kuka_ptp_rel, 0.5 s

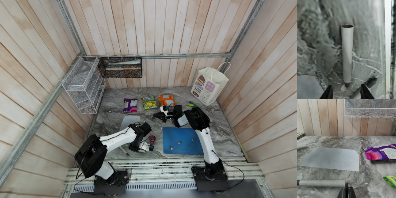R joints 20 142 69 74 -69 0, 409 8 71, 3 100 -1, 100 -3 0, 6. L joints -46 88 52 -57 -6 61, 172 154 57, 3 12 -99, -95 30 0, 37. Camera -117 61 905, 64 -1 -76, -3 -100 -2

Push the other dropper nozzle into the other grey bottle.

R: PTP_REL {A1 -0.01, A2 1.69, A3 -0.64, A4 -0.11, A5 0.11, A6 0.37}
R: GRIP(0.0)
L: GRIP(35.7)
